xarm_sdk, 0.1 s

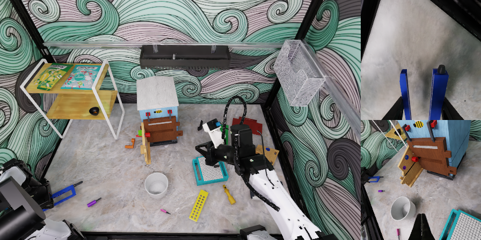R 288 -128 239, 47 75 -47, 66 -65 -38, 0. L 156 463 46, 2 0 -100, 85 53 2, 48. Camera -124 -68 885, 65 1 -76, 1 -100 0
right.set_servo_cartesian([288.3, -127.7, 239.0, -140.9, -53.1, 12.4])
right.set_gripper_position(0)
left.set_servo_cartesian([155.7, 463.3, 46.3, 178.9, 0.4, 121.8])
left.set_gripper_position(445)

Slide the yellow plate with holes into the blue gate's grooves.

right.set_servo_cartesian([288.5, -127.6, 238.8, -140.9, -53.2, 12.5])
left.set_servo_cartesian([158.8, 466.5, 55.0, 178.1, 0.3, 121.9])
left.set_gripper_position(49)
